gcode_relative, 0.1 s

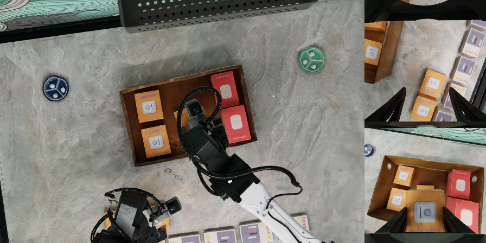R 438 -5 136, 55 19 -82, 26 -97 -5, 62. L 235 130 102, 9 -39 -92, -94 -33 4, 83. Camera 406 35 1273, 4 -1 -100, -14 -99 0

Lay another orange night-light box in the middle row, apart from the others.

T1 G91 G1 X-12.2 Y-6.4 Z0.2 A-0.5 B0.2 C3.8 S50.5
T2 G91 G1 X10.1 Y-0.4 Z1.7 A0.2 B0.2 C3.2 S84.5
